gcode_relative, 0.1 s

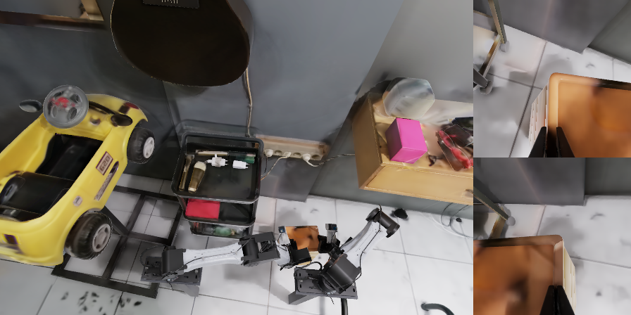R 262 -364 -298, 70 28 -66, 15 -96 -24, 5. L 237 -190 -302, 72 -7 -69, 15 -95 26, 11. Camera -163 36 992, 56 4 -83, 8 -100 1

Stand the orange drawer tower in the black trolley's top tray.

T1 G91 G1 X0.0 Y0.1 Z-0.3 A-0.1 B0.2 C0.0 S0.0
T2 G91 G1 X0.1 Y0.0 Z-0.6 A0.0 B0.0 C0.0 S0.0
